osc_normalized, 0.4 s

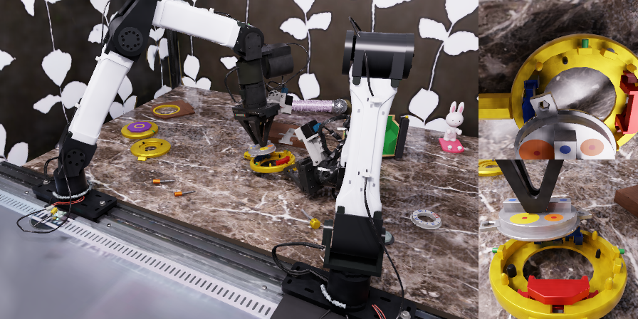R 299 -89 37, 32 90 -29, 94 -34 0, 35. L 314 6 81, -5 -20 -98, -33 -92 21, 12. Camera -500 -400 527, 76 44 -48, 49 -87 -1

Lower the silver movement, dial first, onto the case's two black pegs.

[0.000, 0.000, 0.000, 0.000, 0.000, 0.000, 0.58, 0.027, -0.058, -0.037, -0.018, -0.026, -0.004, 1.00]
